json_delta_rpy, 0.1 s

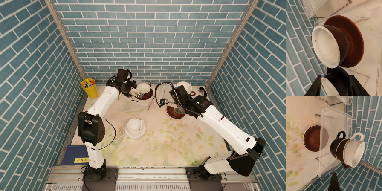R 326 -159 290, 71 -11 -70, 69 -10 72, 0. L 477 110 236, 54 -44 -72, -54 47 -70, 46. Camera -132 57 892, 65 -1 -76, -1 -100 0

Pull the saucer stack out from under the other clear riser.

{"left": {"position": {"x": -8.3, "y": -9.6, "z": 0.8}, "rotation": {"roll": 0.0, "pitch": -0.7, "yaw": -1.0}, "grip": 0.49}}
